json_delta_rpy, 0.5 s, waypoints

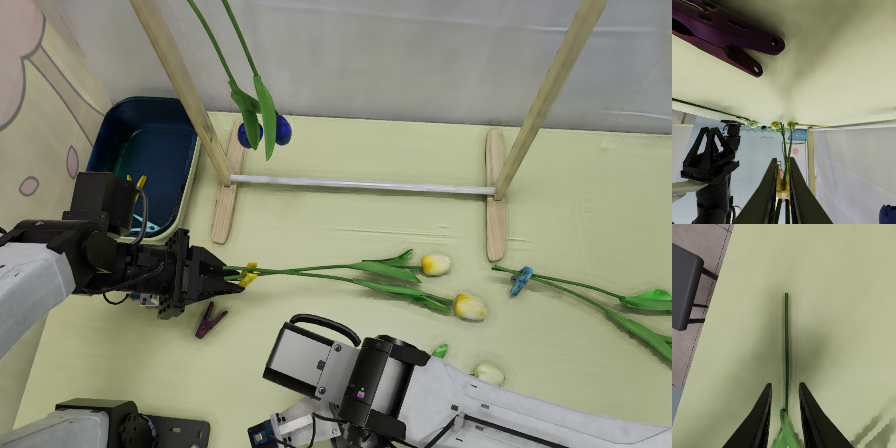R 63 34 57, -14 20 -97, 90 44 -4, 29. L 211 188 85, 9 -78 -62, 99 16 -5, 14. Camera 60 -2 715, 36 9 -93, 10 -99 -6

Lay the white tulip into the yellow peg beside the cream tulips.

{"right": {"position": {"x": 5.1, "y": -11.2, "z": -20.4}, "rotation": {"roll": 0.8, "pitch": -1.2, "yaw": 0.0}}, "left": {"position": {"x": -0.1, "y": 0.0, "z": 0.0}, "rotation": {"roll": 0.0, "pitch": -0.1, "yaw": 0.0}, "grip": 0.09}}
